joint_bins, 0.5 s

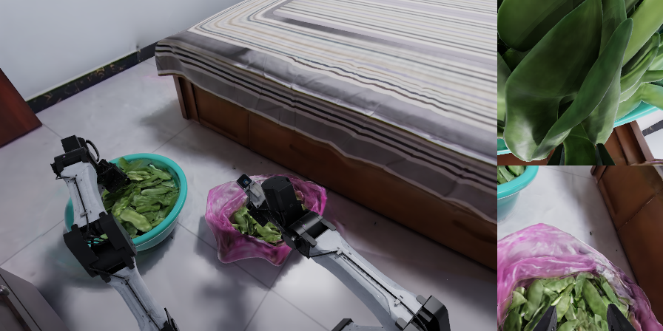R joints 37 77 67 -23 7 -21, 344 6 274, 75 41 -52, 63 -68 37, 41. L joints 34 122 125 -70 25 -112, 445 450 212, 53 -14 -84, 56 80 22, 26. Camera -88 12 890, 67 2 -75, 2 -100 0

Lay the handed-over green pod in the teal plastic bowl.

128 128 128 128 128 128 113 132 126 115 137 130 132 63
